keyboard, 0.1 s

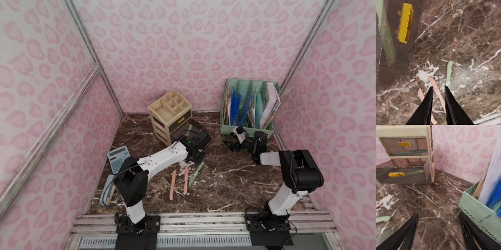R 234 766 536, -72 27 64, 67 2 74, 75. L 28 756 409, 10 93 35, 87 9 -49, 23. Camera 884, -1 77 64, 100 1 0

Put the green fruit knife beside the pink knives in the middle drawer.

L> f11 s7 k1 x1
